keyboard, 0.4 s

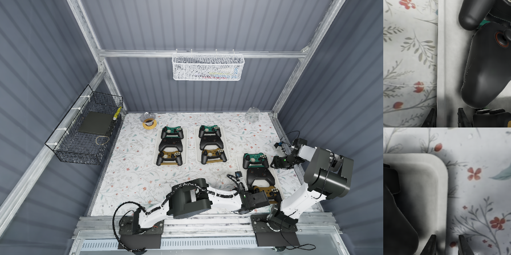R 484 850 417, -19 95 24, 98 18 4, 23. L 278 845 282, 32 71 62, 91 -41 0, 24. Camera 867, 0 77 64, 100 0 0

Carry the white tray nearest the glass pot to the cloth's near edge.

R> a2 r9 s5 k1 j1 L> a6 r6 s4 j1
